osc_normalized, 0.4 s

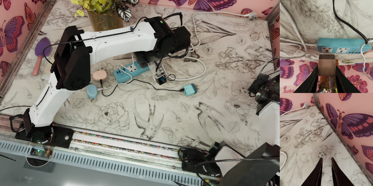R 281 -450 121, 67 -35 -65, -46 -89 0, 24. L 343 -7 92, 42 31 -85, -64 77 -3, 40. Camera -102 -69 700, 43 7 -90, 17 -98 0

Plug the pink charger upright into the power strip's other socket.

[0.000, 0.000, 0.000, 0.000, 0.000, 0.000, 0.47, 0.000, 0.000, 0.000, 0.000, 0.000, 0.000, 1.00]
